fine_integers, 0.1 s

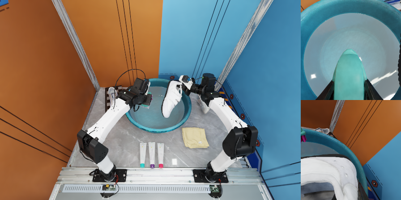R 469 -121 330, 60 77 -22, 76 -46 46, 22. L 386 82 281, 60 -30 -74, -36 -93 9, 43. Camera -124 57 882, 64 1 -77, 1 -100 0
46933,-12098,32983,-17352,-14696,-17766,2197,38576,8194,28072,27064,-4487,10157,4350

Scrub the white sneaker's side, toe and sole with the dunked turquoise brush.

47852,-10106,34236,-17111,-14925,-18481,0,36972,8809,32003,25569,-5325,10916,0
